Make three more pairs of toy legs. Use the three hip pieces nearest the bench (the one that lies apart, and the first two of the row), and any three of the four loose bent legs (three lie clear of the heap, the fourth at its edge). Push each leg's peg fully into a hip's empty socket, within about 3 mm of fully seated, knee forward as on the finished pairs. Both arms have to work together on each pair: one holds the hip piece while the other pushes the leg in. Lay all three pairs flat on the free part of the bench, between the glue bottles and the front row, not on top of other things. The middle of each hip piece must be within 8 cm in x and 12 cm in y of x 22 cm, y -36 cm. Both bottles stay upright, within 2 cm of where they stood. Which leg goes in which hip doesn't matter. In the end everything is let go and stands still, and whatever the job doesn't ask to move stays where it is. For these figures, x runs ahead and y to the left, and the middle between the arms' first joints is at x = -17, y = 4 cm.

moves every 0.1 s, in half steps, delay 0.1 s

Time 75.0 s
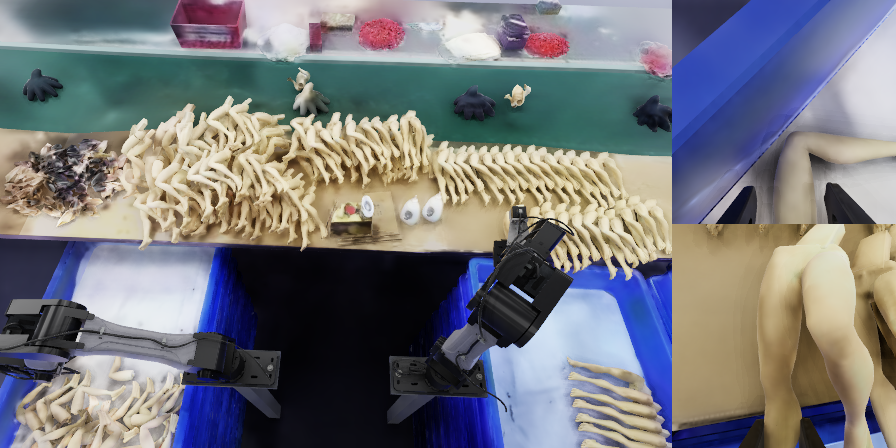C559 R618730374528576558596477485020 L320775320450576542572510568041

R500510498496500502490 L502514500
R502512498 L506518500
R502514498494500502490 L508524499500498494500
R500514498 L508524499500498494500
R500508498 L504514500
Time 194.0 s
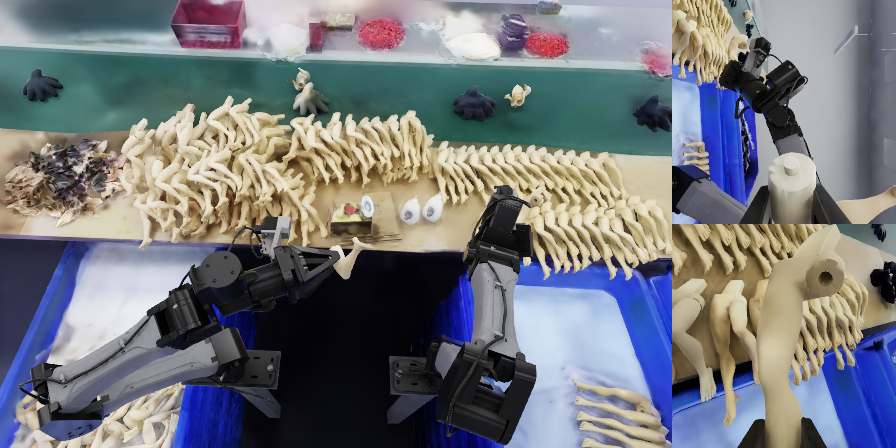C559 R607694364568555548572437470021 L505654328592503539502400502023

R443434519506468471490
R451440516508472475490 L502504498
R447436512508470475490
R441436511508466473490
R451442510510472477490
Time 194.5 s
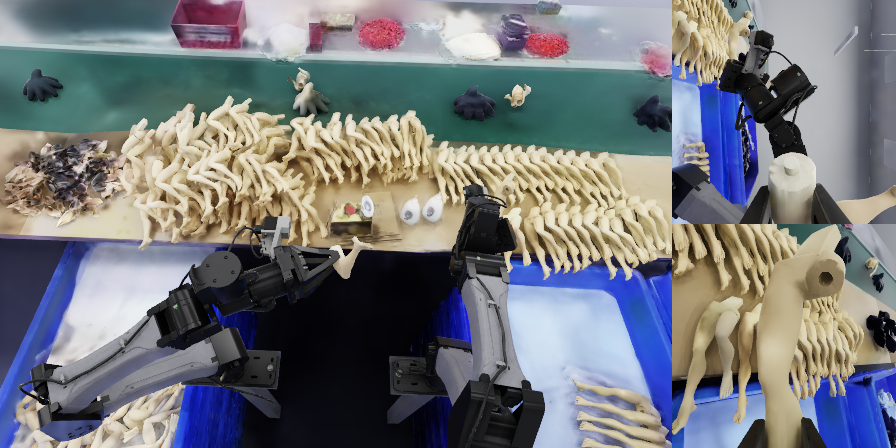C559 R595689366562550560569428488021 L505654328592503539502400502023

R447442508510470475490
R442442507508468473490
R426444508506460469490
R424444506504458470490
R430450504503460468490
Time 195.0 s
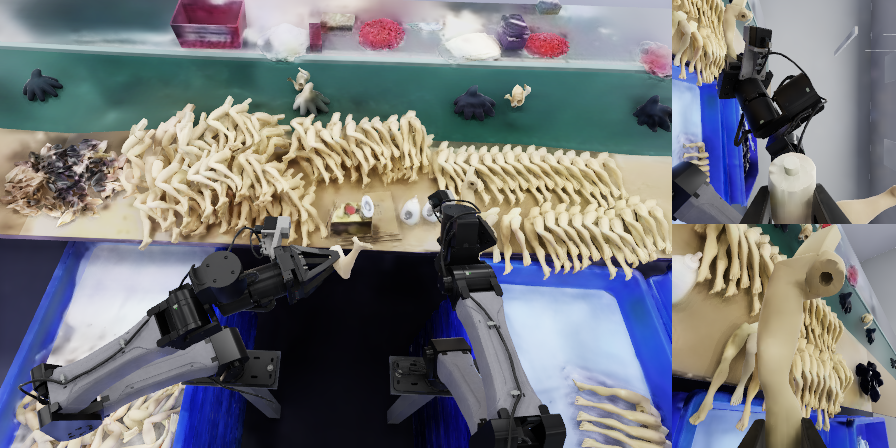C559 R580685366551545574559420508021 L505654328592503539502400502023

R432454504501460468490
R432452500503460468490
R432452498503460468490
R433450495506460469490
R435448493508462469490
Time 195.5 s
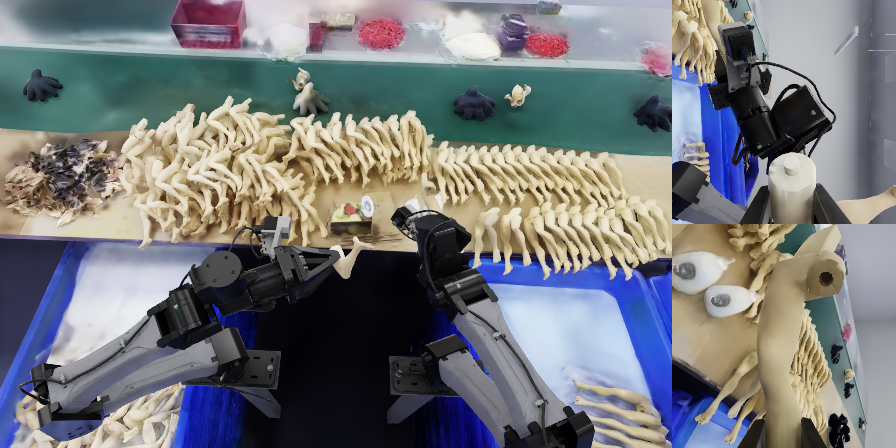C559 R565684365535544583536412531021 L505654328592503539502400502023

R437444491510462471490
R437442489512462471490
R439438485514462473490
R440436483516462475490
R442434481516462477490
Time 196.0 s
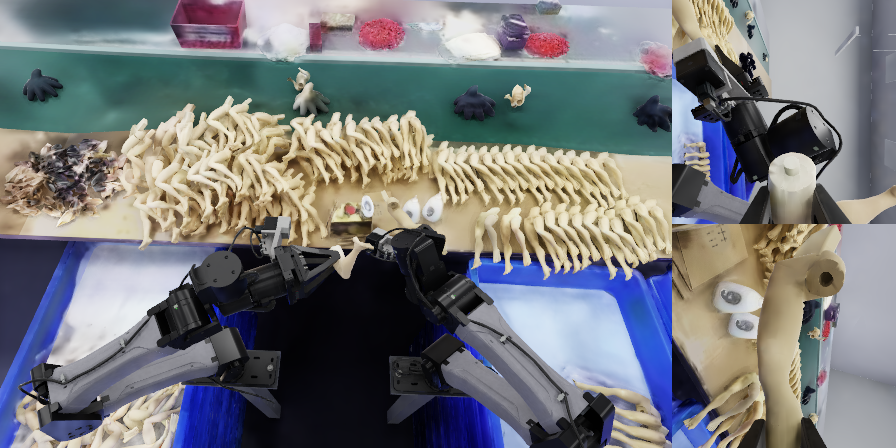C559 R550684361518543588505410543021 L505654328592503539503400502023

R444432480518462476490
R446432476518462476490
R446428474520460478490
R450426472520462480490
R452426472521462482490
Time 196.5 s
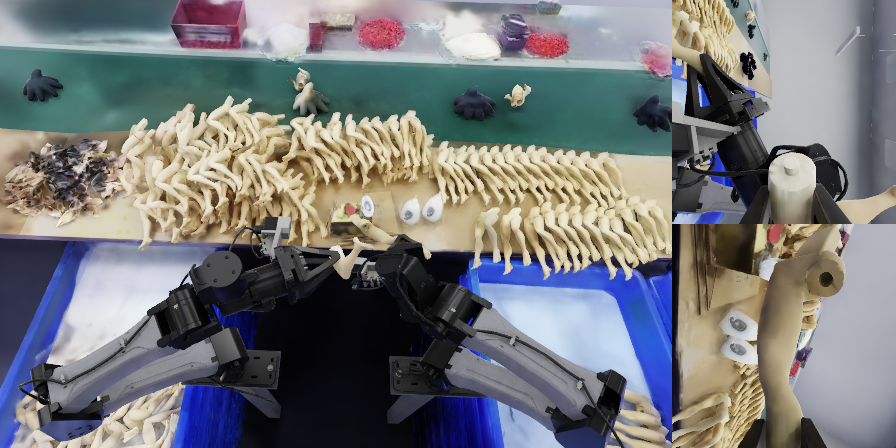C559 R538683354500542591472413540021 L505654328592503539503400502023

R467430485519476492490
R473432484520478494490
R475432484520480496490
R470430482520476498490
R479434492518484505490
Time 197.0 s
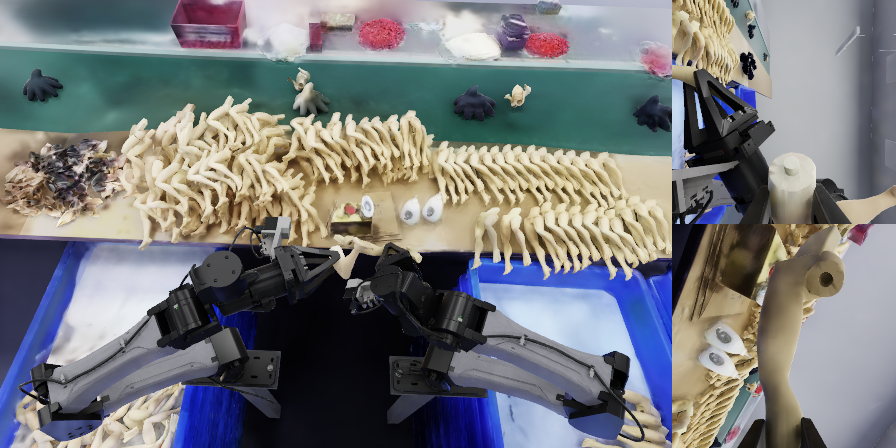C559 R532681348486540591452417529021 L505654328592503539503400502023

R485434493517488507490
R483436493517488507490
R481438490517488507490
R481436491517488509490
R483436491515488511490
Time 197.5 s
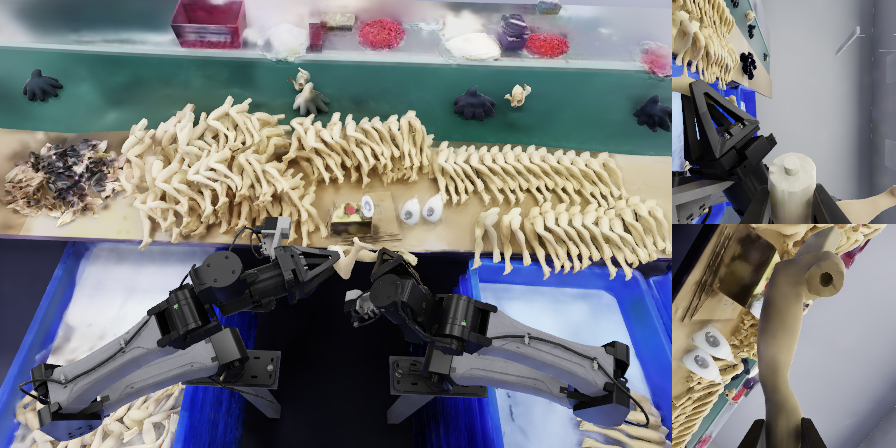C559 R529680345480539590442421521021 L505654328592504539503400502023

R485436491515490511490
R488436495513492513490
R490438499513496515490
R494438504512500519490
R494438504512500519490
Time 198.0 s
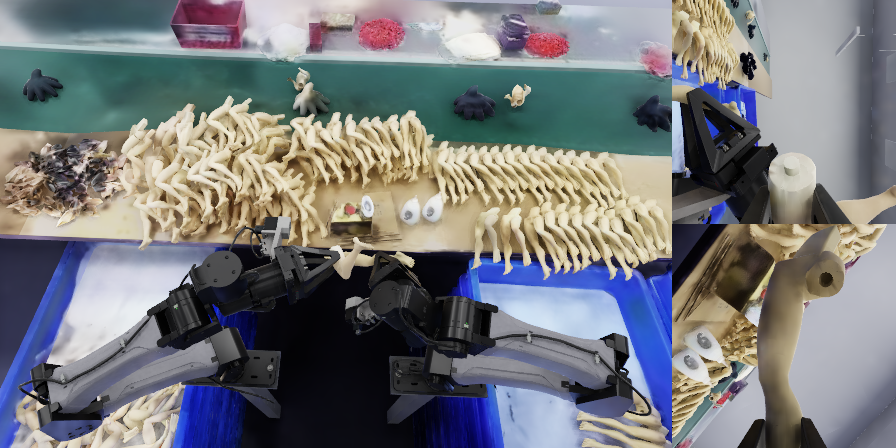C559 R527680343476538589437424516021 L505654328592504539503400502023

R492440505510500521490
R492440505510500521490
R492448505510502519490
R492464505507502515490
R492478503505500512490
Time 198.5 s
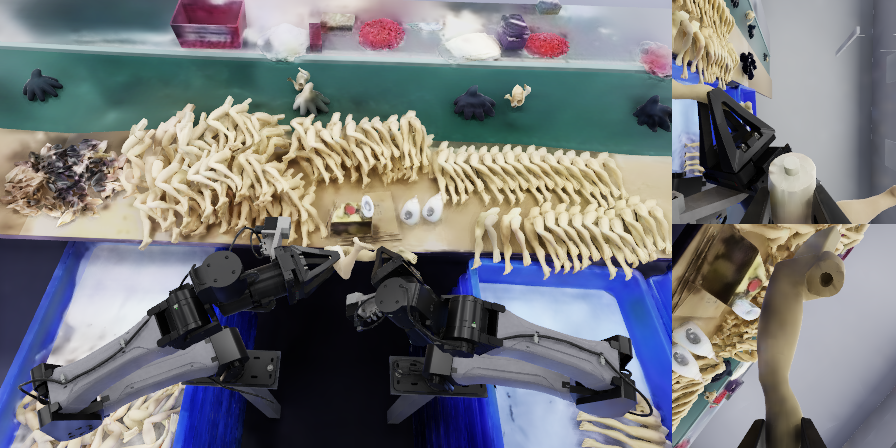C559 R528674343474534590441421513021 L505654328592504539503400502023

R492486501503500508490
R494490500500500506490
R496494500
hold
R498504500
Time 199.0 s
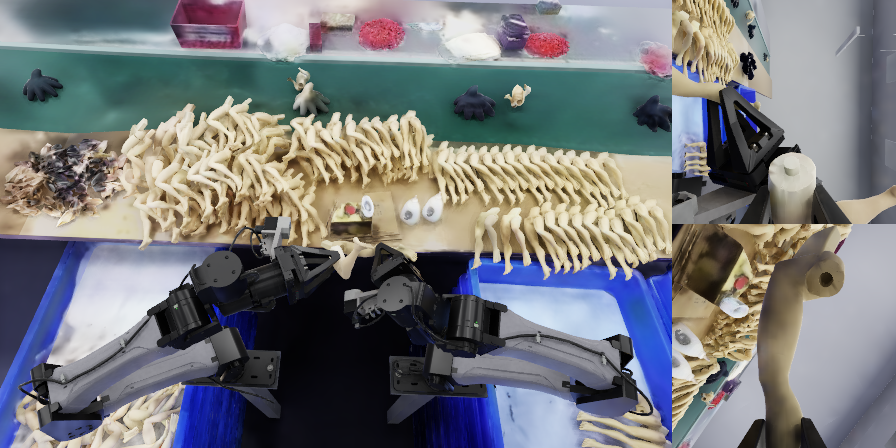C559 R527672344473531591444418512021 L505654328592504539503400502023

R498504500
R498506500
R498504500
hold
hold
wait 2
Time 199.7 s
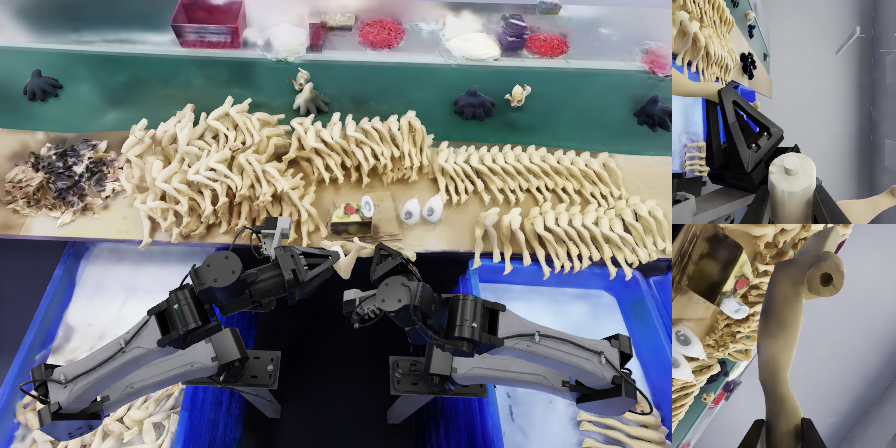C559 R526672344473532591444418512021 L505654328592504539503400502023

R525490512509506509490 L515516517495498508490
R550480524518514519490 L531534532489496517490
R546484520515512515490 L542548543486494523490
R521500508508502505490 L542542543486496523490
R490512501502492496490 L533528537487496517490
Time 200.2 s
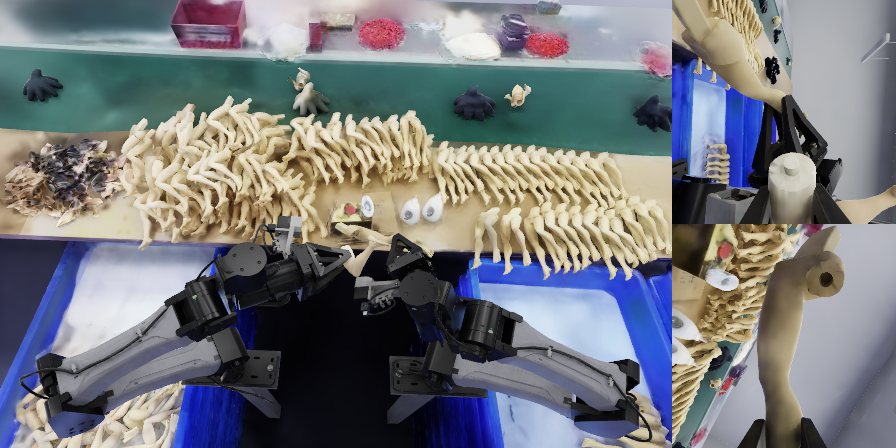C559 R535667346480522595455412511021 L511664333589518541516402510023

R484522499499492492490 L527510532491496511490
R484522499499492490490 L520496522494498504490
R486524499499492490490 L515490517496498502490
R488522499497494492490 L509486515498498500490
R492514499498494496490 L509484513498498498490
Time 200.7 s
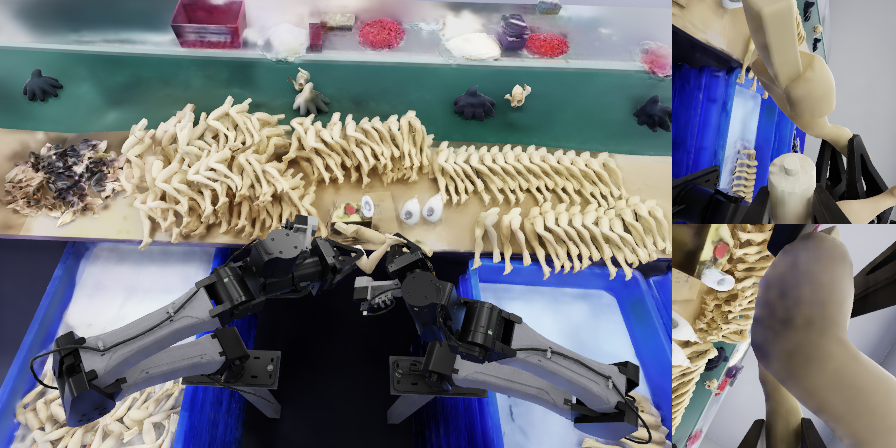C559 R534668347478522595453412510021 L516675339584535541529406520023

R496506498 L505478510
R496502498 L507478507500500496490
L507480507
L507482507500500498490
L507484507
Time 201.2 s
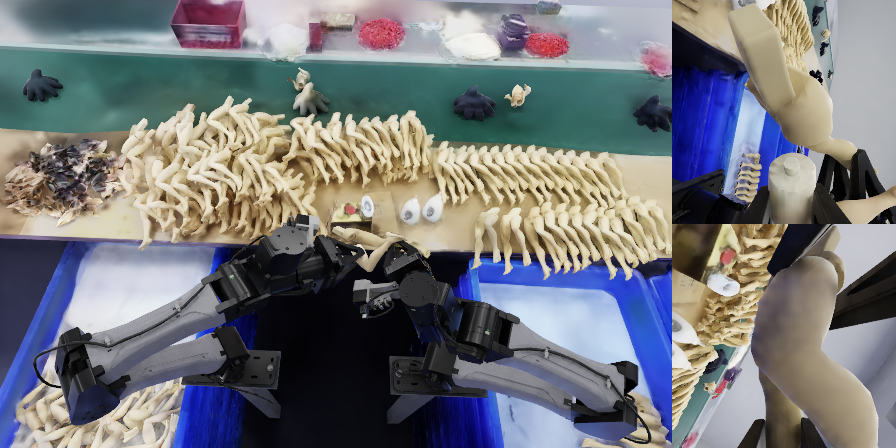C559 R533669346477523595451413509021 L516677341583538542531408522023

L507484507500502498490
L506484505
L508480501
L508476497504504496490
L508474495504504496490
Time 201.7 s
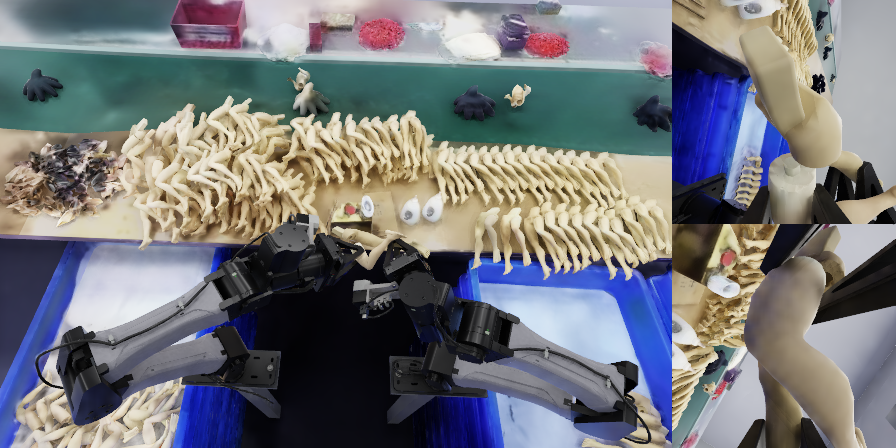C559 R533669346477523594451413509021 L516678343582539542532408524023

L508476497504504496490
L506476500504504496490
L506476498504504496490
L504480496
L504490496
L502494496
L502496496
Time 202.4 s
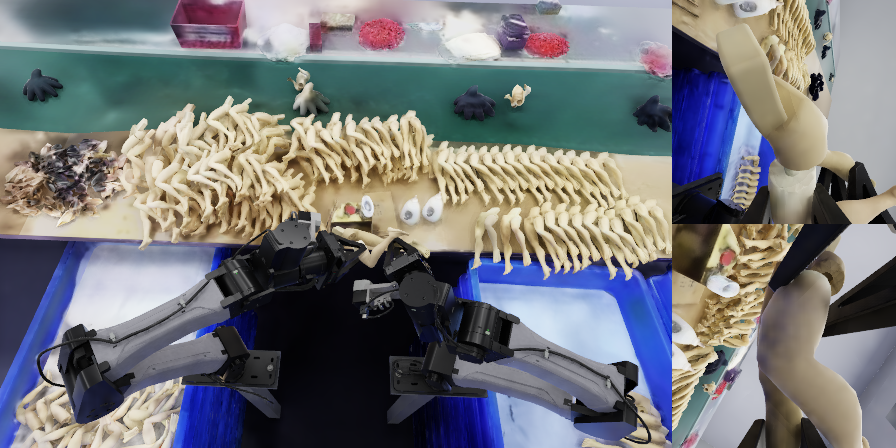C559 R533669346477523594451413509021 L517676343582539542531408524023

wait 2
R504504502500502500490
R508508503500504498490
R506508503
R504510502
R502510502
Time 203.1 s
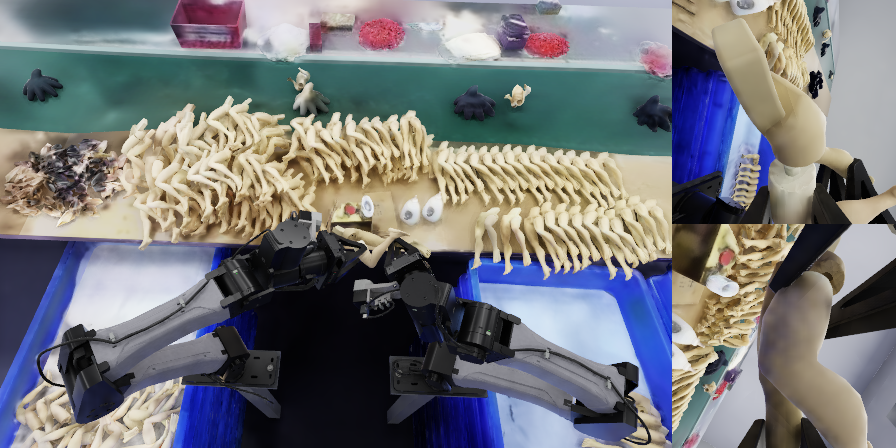C559 R533669346477523595452413509021 L518676343583538541531408523023

R502510502
R502510502
R502510502
R502510502
R504506502
R504502502
L496500504
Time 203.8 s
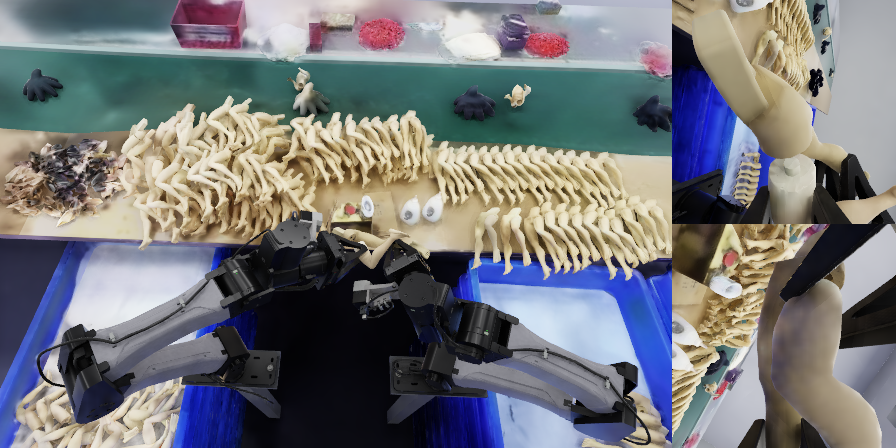C559 R533670347477523595451413510021 L518676342583538540531408523023

L496500504
L498500504
L498500502
L498500502
hold
L495504506498496500490
L493508509
L491508513498494500490
L489508515498492502490
L487510517498492502490
L487510517498492502490
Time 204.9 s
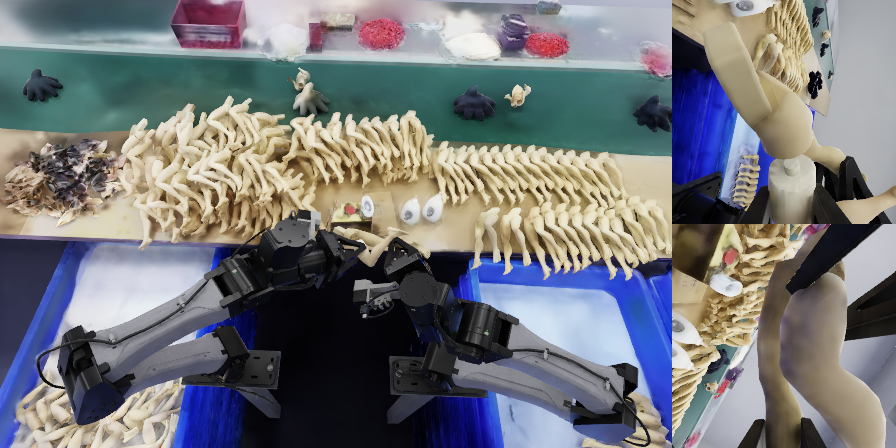C559 R533670347478523595452413510021 L517676343583538542531408523023

L487510517496492502490
L489510515496492502490
L493510513498494502490
L493506513498494500490
R500500498502500496490 L495506512498494500490
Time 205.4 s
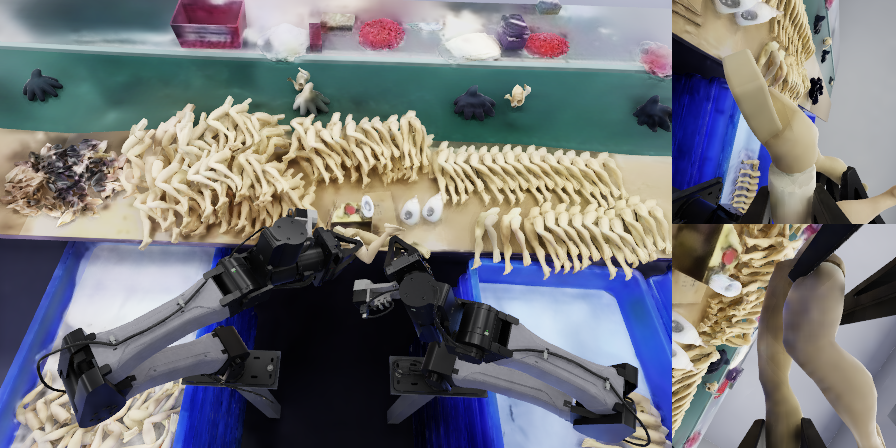C559 R533670347478523595452413510021 L516676345581539544531408524023

R500500498503500494490 L495506512
R500498498505500490490 L497504510
R502496500509500485490 L497504510
R500494500509500485490 L497504508
R500494500509500485490 L497504508
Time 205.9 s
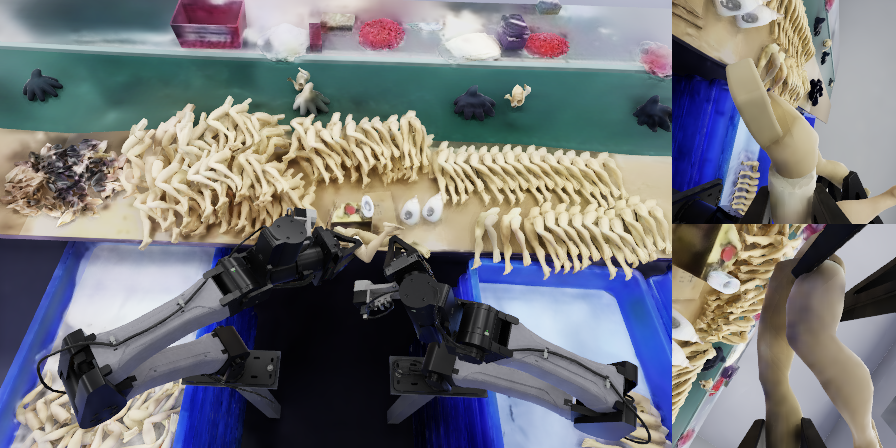C559 R533670347478522595449415508021 L515676346581539544531408525023

R500498500507502489490 L499504508
R500500500503502494490 L499504508
R502504502500504500490 L499504508
R502506502497504506490 L497504508
R502510502493504511490 L497502506
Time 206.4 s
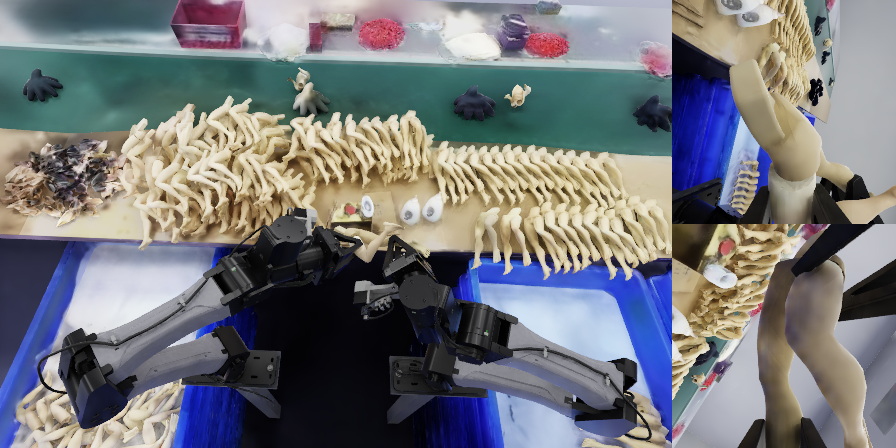C559 R533669346478521595446416505021 L516676346581539544531408526023

R502512502489502515490 L497502506
R502514502487502517490 L496504504
R502516500487500517490 L498506502
R502514498489500513490 L500506498
R502510496489500513490 L500502496
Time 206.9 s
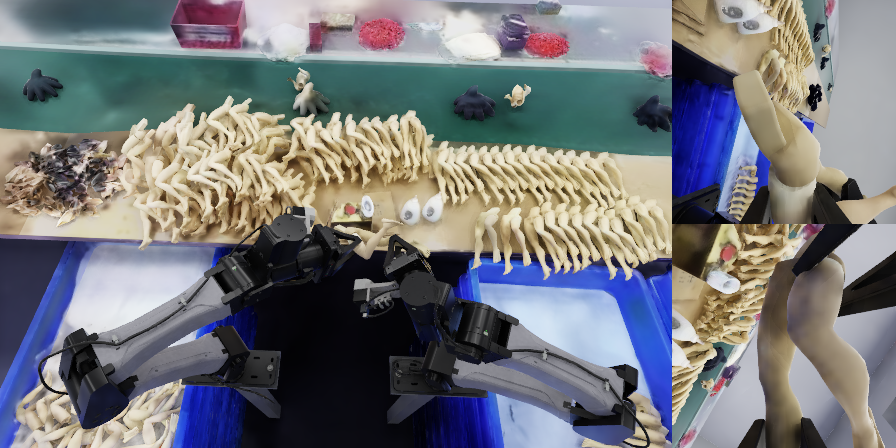C559 R533670347478523595450414509021 L515677347580539546530408526023

R502506496495502508490 L500500496
R502502496498502504490
R500498496502502500490 L502496498
R502496496504502496490 L502498498
R502496498
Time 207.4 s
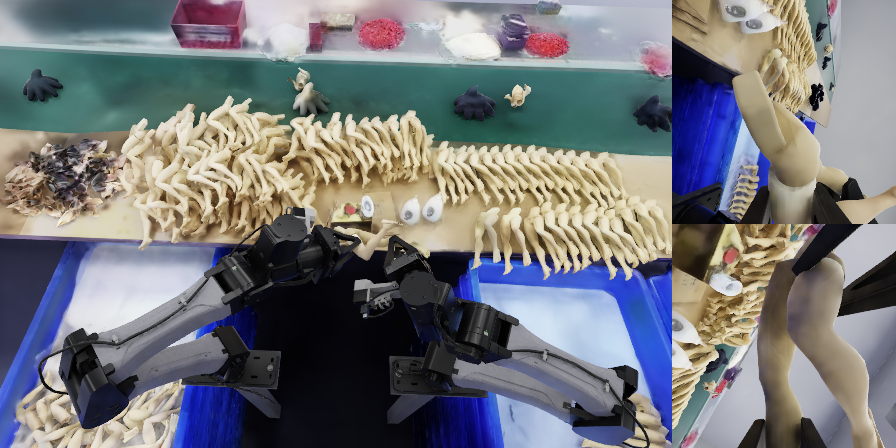C559 R533670347478523595450414509021 L515677347580540545531409527023

hold
hold
hold
L500500498500500500528
L500500498500500500528
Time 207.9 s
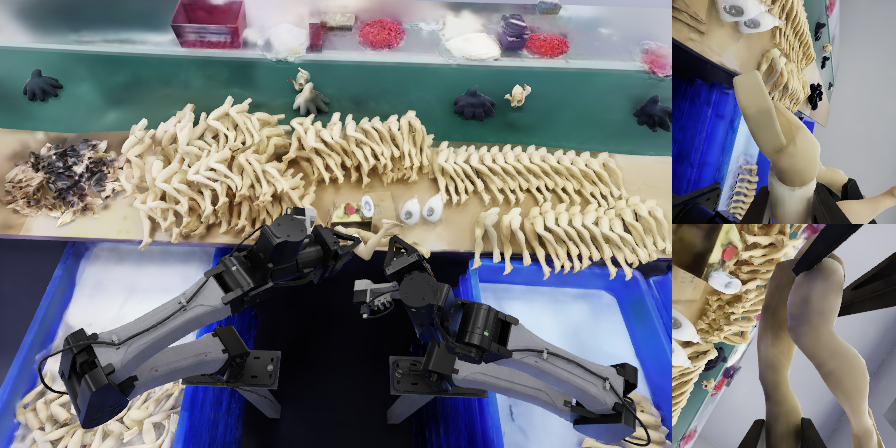C559 R533670347478522595450414509021 L515677347580539546530408526025

L500500498500500500523
L502500494
L503500494
L503500494
L479492488
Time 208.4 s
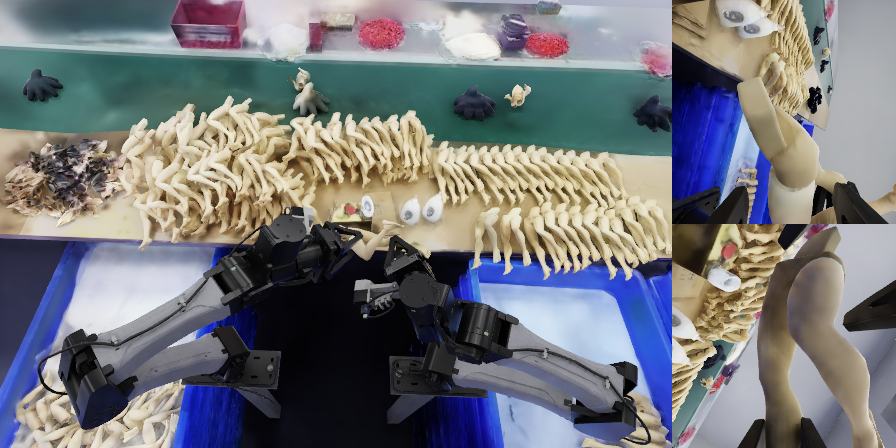C559 R534670347479522595449414508021 L514677348579539547530408526050

L454482482
L435472469505500494500
L428474458513500491500
L448490458511504493500
R501506510497508514490 L449500460513502493500
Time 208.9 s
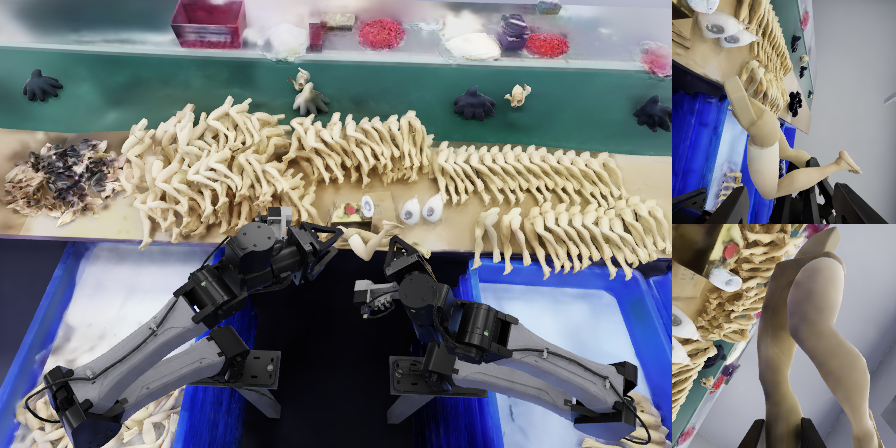C559 R534670347479522595449415509021 L504668344580527553520404519050

R505510518492516529490 L447498460517498489500
R503510518494514529490 L461508469512500495500
R504514522493516537490 L480510482
R500516524492516547490 L498510496
R500522530490520555490 L504518500497502508500
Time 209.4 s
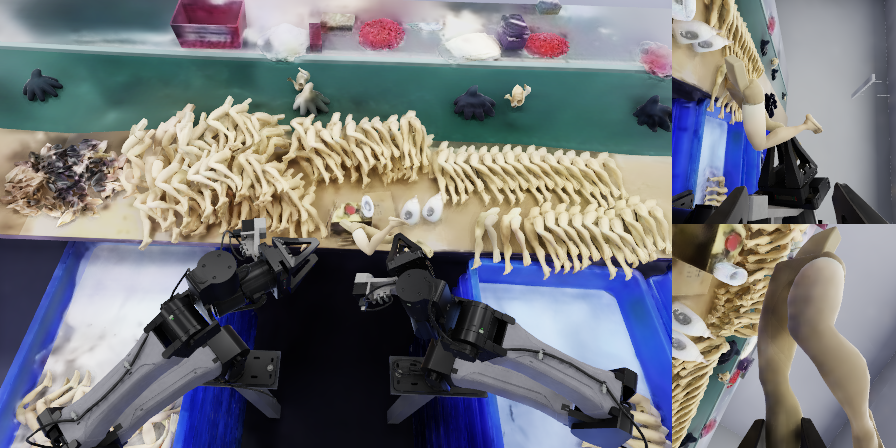C559 R536672349486524596457411516021 L495665338581513557509401509050

R497522532491520559490 L504518500497502508500
R497522532493518563490 L504518500497502508500
R497520532495518565490 L504518500497502508500
R499518532497518566490 L504512500498502506500
R499514532499518566490 L502506498
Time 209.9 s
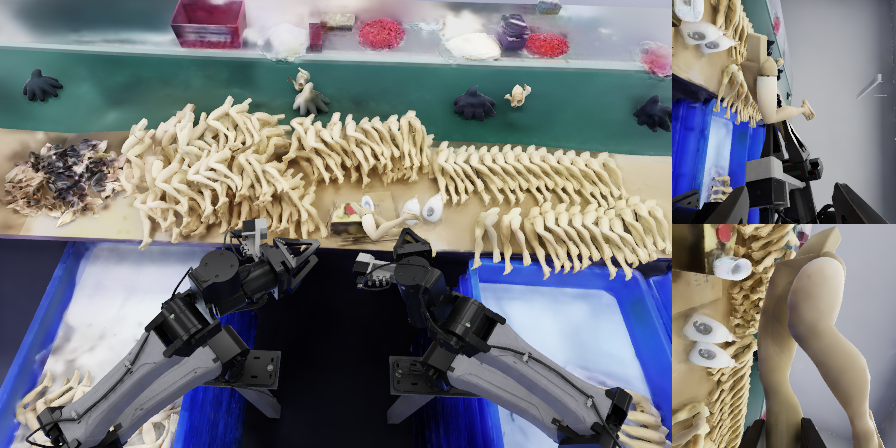C559 R541677355497527596486405527021 L496667338581516557512401510050

R503514534501520566490
R505514534503520566490
R507514534505520566490
R509514533505520566490
R511510533507520566490
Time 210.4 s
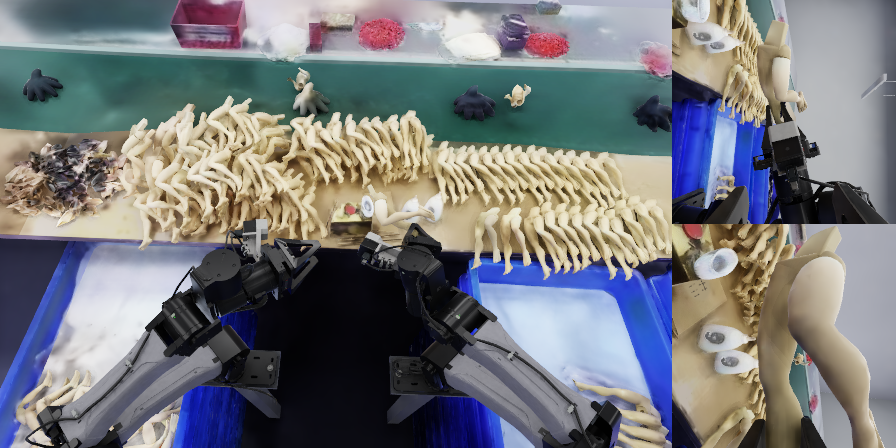C559 R546681361506530595520406528021 L496667338581517556514401510050

R513510533510520567490
R515510533511520565490
R515510531513518565490
R517510531515518565490
R519508531517518565490
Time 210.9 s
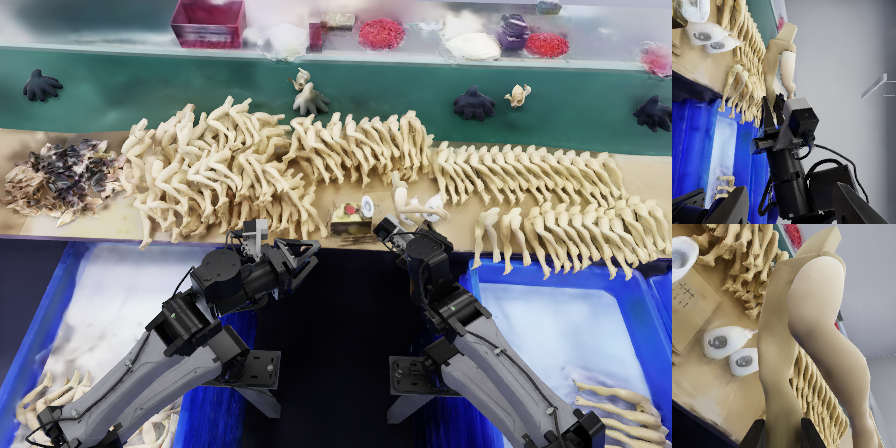C559 R553685365515532594552417520021 L496667338581517556514401510050

R520506528517520565490
R520504528519520563490
R522504526521520562490
R526506526523520560490
R530504524525520560490
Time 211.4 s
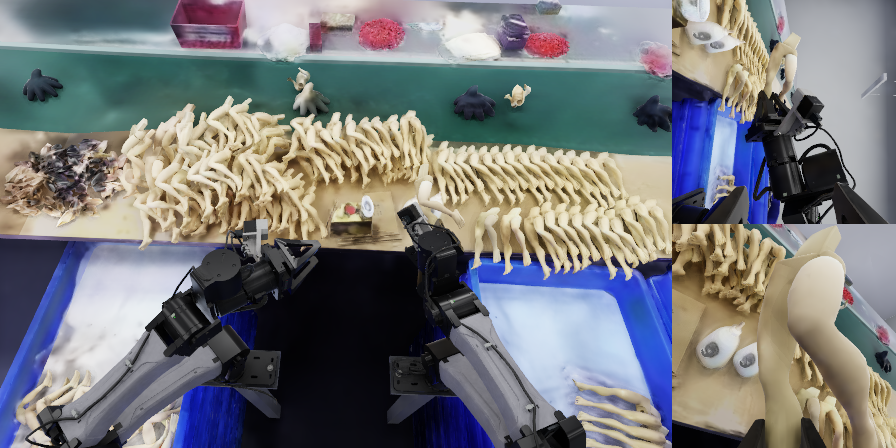C559 R561690369523533591577436504021 L496667338581517556514401510050

R530502524525518560490
R530498522527518560490
R530498520529518558490
R530500518529518558490
R531502515531518556490
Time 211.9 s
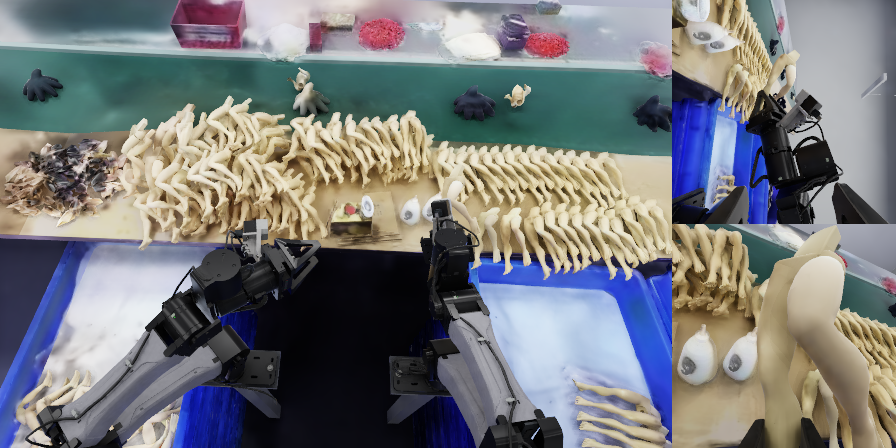C559 R571694371531534588591462483021 L496667338581517556514401510050

R533504515531520556490
R533506515530520554490
R532524523520518551490
R529542530510516547490
R512530527509508535490
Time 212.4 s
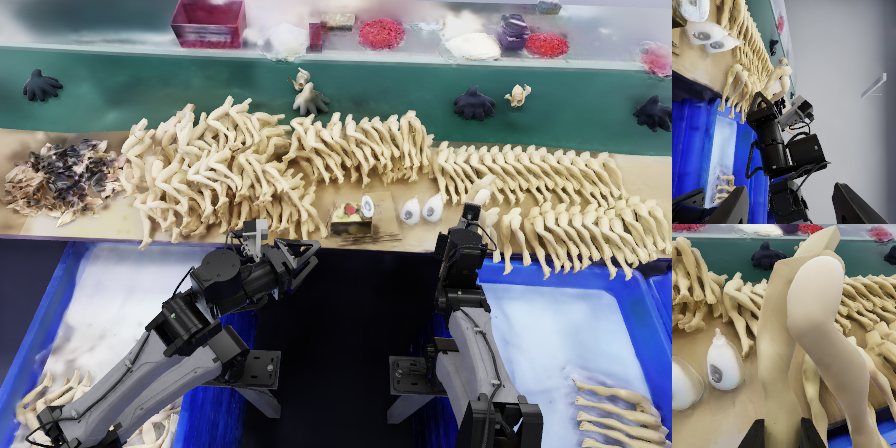C559 R581701372538539584592489463021 L496667338581517556514401510050

R498534528500502524490
R491528533497496516490
R493534535493496511490
R493522537495496508490
R495498539505496508490
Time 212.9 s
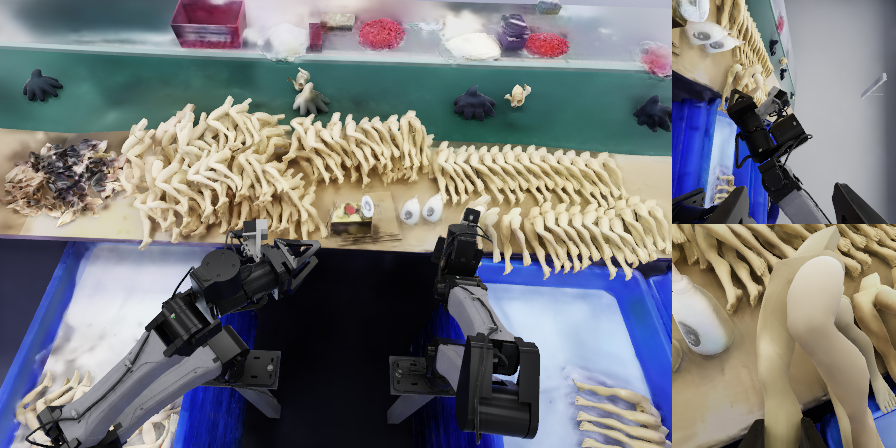C559 R582718373536558572591492460021 L496667338581517556514401510050

R497486540509496507490
R497486536511496507490
R495486535510496505490
R495484533510496505490
R497482532510496505490
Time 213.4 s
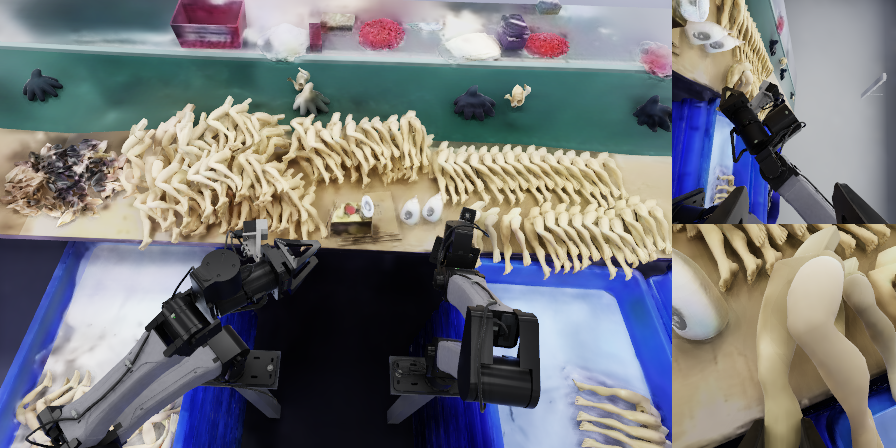C559 R582724374535565567592490461021 L496667338581517556514401510050

R499482534510498505490
R497484532510498505490
R496484530510498505490
R498478528514498505490
R498472528516498505490
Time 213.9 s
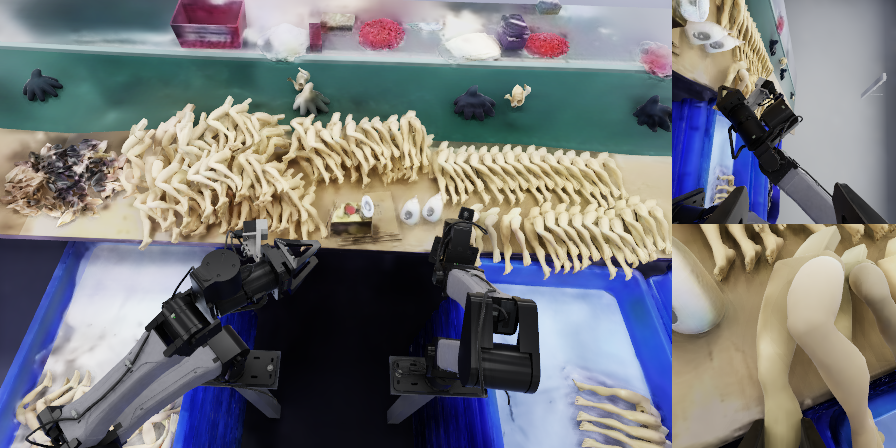C559 R582726375535568565592489461021 L496667338581517556514401510050

R496470528516498505490
R496470528516498505490
R498470528516498505490
R498474526514498505490
R495482518510498503490
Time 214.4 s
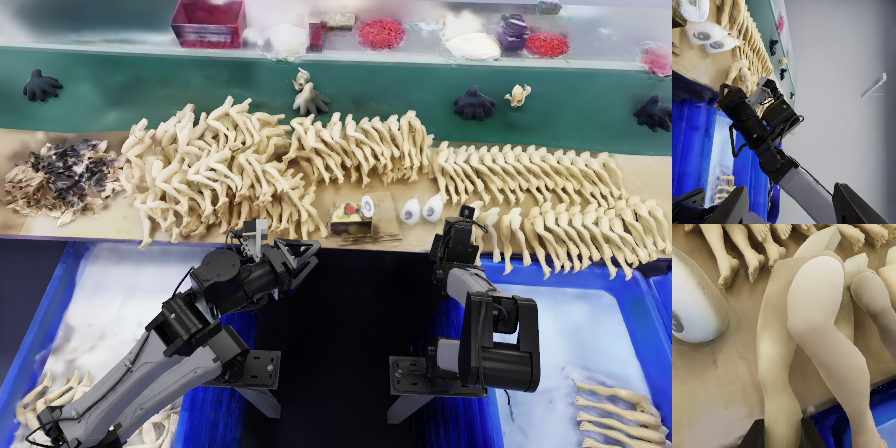C559 R582725377534566567592491462020 L496667338581517556514401510050

R499490510506498503490
hold
hold
hold
hold
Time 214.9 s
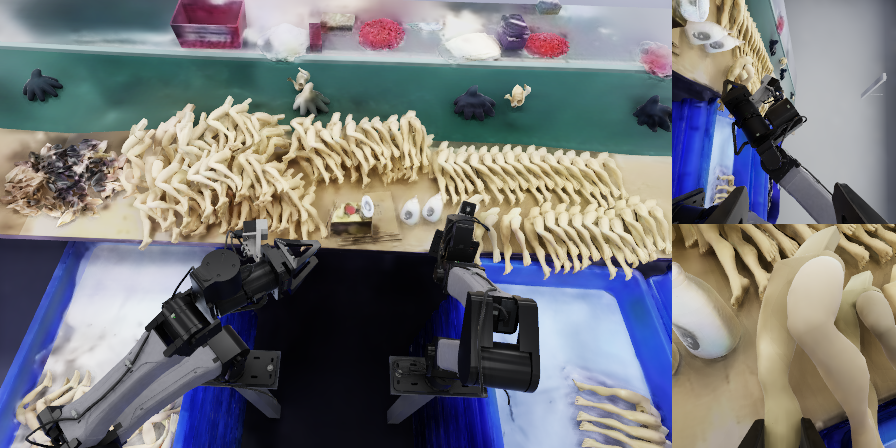C559 R581723379532564570592495462020 L496667338581517556514401510050

hold
R500514500494500498490
R500528502488500499490
R500538502486500499490
R500534502486500499490
R500526502490500499490
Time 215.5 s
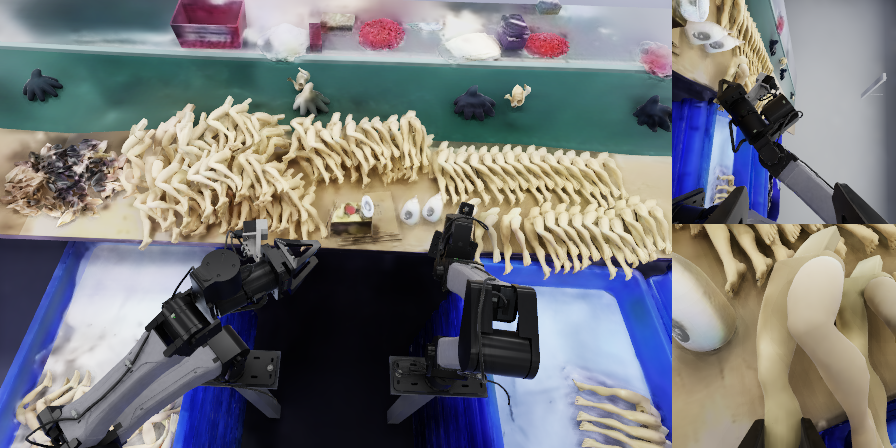C559 R581727379532568566592493463020 L496667338581517556514401510050

R500514502494500498490
R500514500494500498490
R500518500492500499490
R498522500490500499490
R498522500490500499490
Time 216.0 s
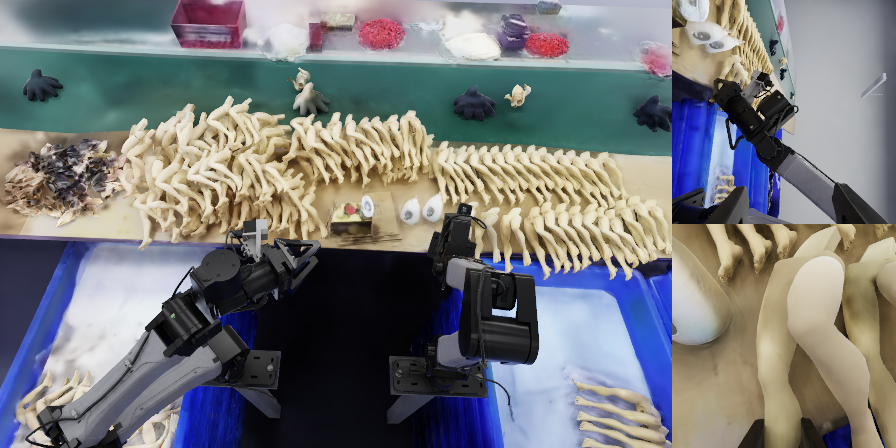C559 R582730379532571563593492463020 L496667338581517556514401510050

R500518498492500499490
R500514496494500498490
R500510494
R500506494
R498506494
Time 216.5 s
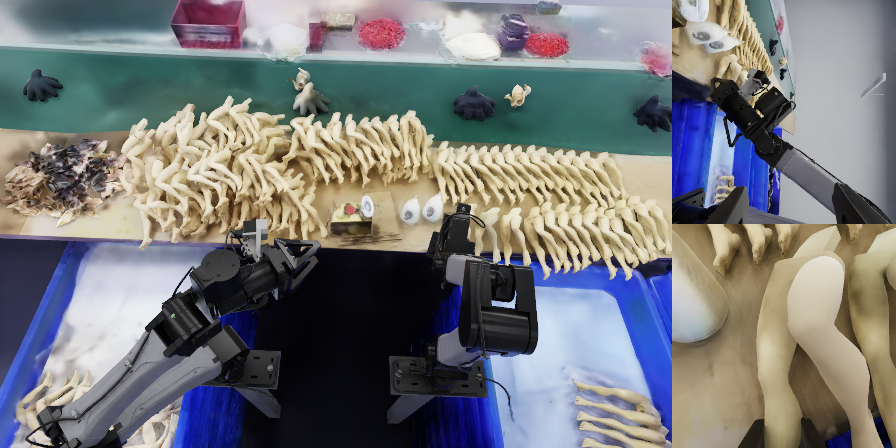C559 R582732380531572562593491463020 L496667338581517556513401510050

R498506494
R498506496
R500506494
R502506494
R502506494
R502506494
R502506496
R502506496
R502504496
R502502496
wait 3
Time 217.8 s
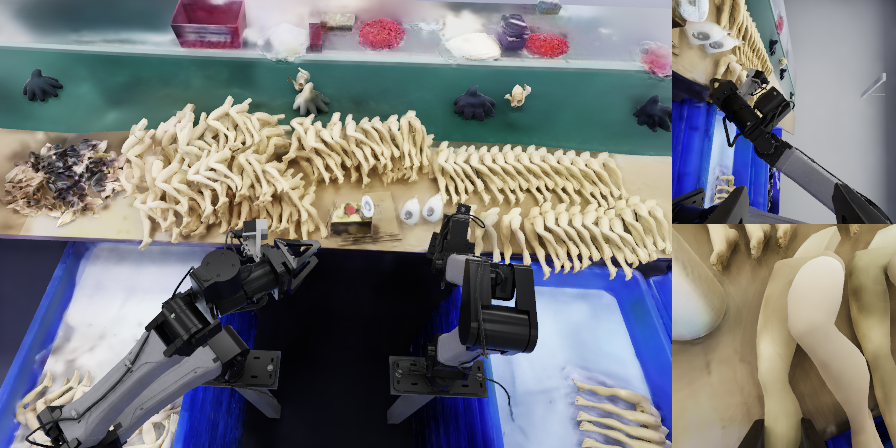C559 R582733380532573561592491463020 L496667338581517556513401510050

hold
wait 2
R500502498498500500516
R498502498498500500516
R498502498498500500513
hold
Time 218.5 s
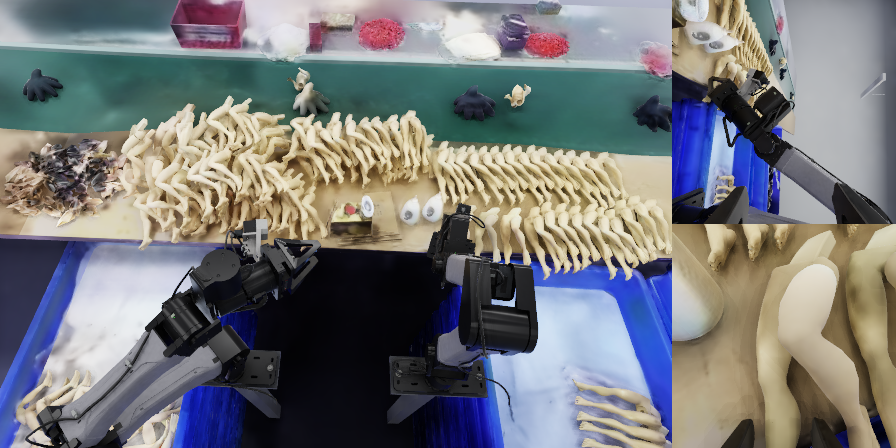C559 R582733380532573561592490463035 L496667338581517556513401510050

hold
hold
R495484488
R490468481
R488444471
R487428469
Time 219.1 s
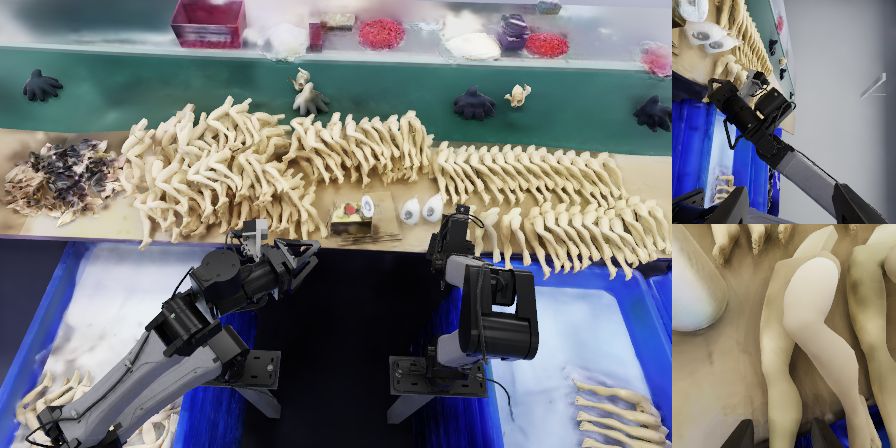C559 R581731378532573560593490464035 L496667338581517556513401510050

R488410453
R487396441
R488386427494504502500
R487388419490504503500
R492438432486504503500
